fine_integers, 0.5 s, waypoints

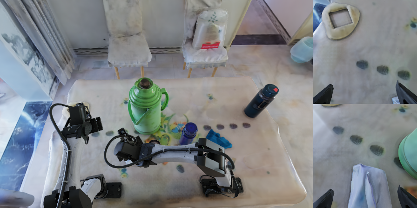R 195 176 106, 58 40 -71, 55 -84 -3, 91. L 279 357 170, 54 15 -83, 27 -96 0, 91. Camera -122 46 970, 54 -3 -84, -4 -100 1
19536,17577,10576,-25926,-7576,-10527,9130,27881,35726,16995,-28994,-4017,-8864,9125

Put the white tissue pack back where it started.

19032,16683,4134,-26267,-8385,-10141,9180,27868,35723,16981,-29000,-4005,-8847,9180
